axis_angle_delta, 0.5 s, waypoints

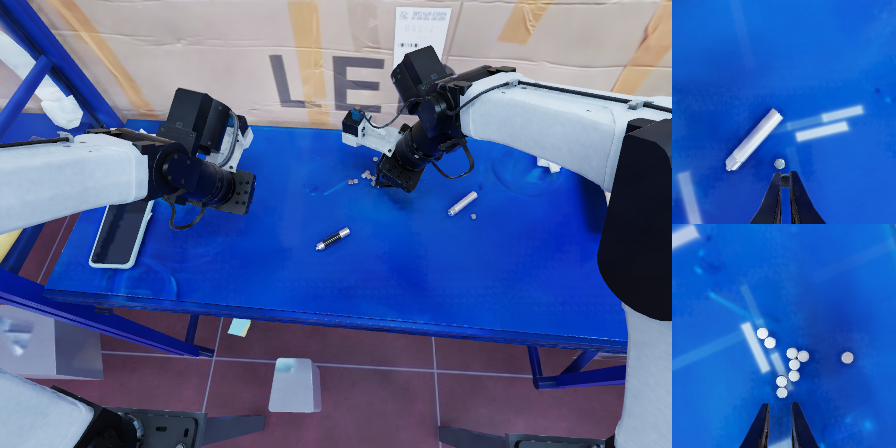R 428 -41 32, 14 37 -92, 92 -40 -2, 17. L 378 206 38, 40 -9 -91, -21 -98 1, 8. Camera 60 4 556, 46 6 -89, 6 -100 -4

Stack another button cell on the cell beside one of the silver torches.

right position: 0.2 0.1 0.6; rotation: 0.56 -0.81 -0.15 1.2; gripper: 1.8
left position: 0.0 0.3 -0.1; rotation: 0.70 -0.14 0.70 0.6; gripper: 0.5
